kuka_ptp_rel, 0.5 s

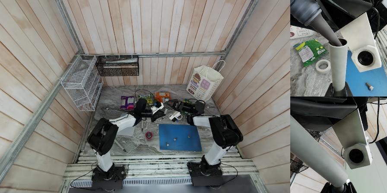R joints 10 101 44 86 -65 -113, 349 -89 285, 22 96 20, -76 4 65, 24. L joints -35 104 61 19 48 16, 318 -69 191, 7 -96 -26, -100 -9 5, 13. Camera -117 61 905, 64 -1 -76, -3 -100 -2

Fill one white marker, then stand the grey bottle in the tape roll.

R: PTP_REL {A1 -0.97, A2 -1.76, A3 5.04, A4 -6.68, A5 -0.07, A6 2.09}
R: GRIP(0.0)
L: PTP_REL {A1 -0.14, A2 0.12, A3 -0.84, A4 1.06, A5 -0.12, A6 -0.02}
L: GRIP(0.0)
